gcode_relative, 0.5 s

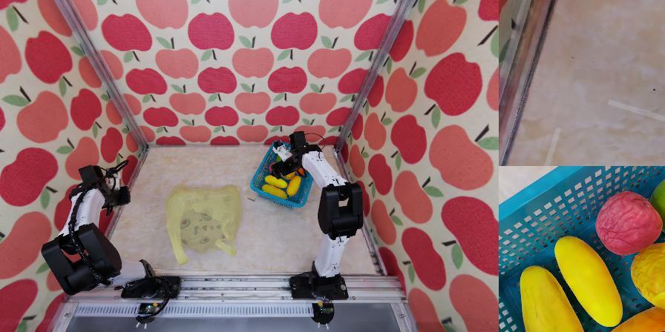R 447 -200 155, 39 29 -88, 54 -84 -4, 93. L 299 464 152, 46 15 -88, 29 -96 -1, 28. Camera -129 -59 879, 64 1 -77, 0 -100 -1

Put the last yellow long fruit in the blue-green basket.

T1 G91 G1 X-17.1 Y8.1 Z34.1 A0.1 B-0.1 C-10.0 S93.8
T2 G91 G1 X0.0 Y0.0 Z0.0 A0.0 B0.0 C0.0 S28.4
